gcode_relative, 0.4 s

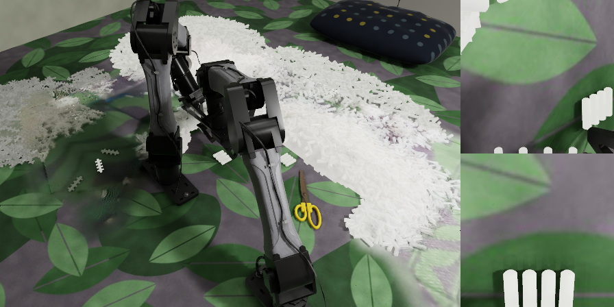R 172 207 46, 11 0 -99, 1 -100 0, 91. L 197 331 64, 14 -58 -80, -9 -81 57, 53. Camera -292 -412 733, 46 58 -68, 78 -62 0

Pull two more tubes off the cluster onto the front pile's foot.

T1 G91 G1 X-0.5 Y-0.5 Z-11.0 A0.0 B0.0 C0.0 S92.0
T2 G91 G1 X0.0 Y0.0 Z0.0 A0.0 B0.0 C0.0 S12.6
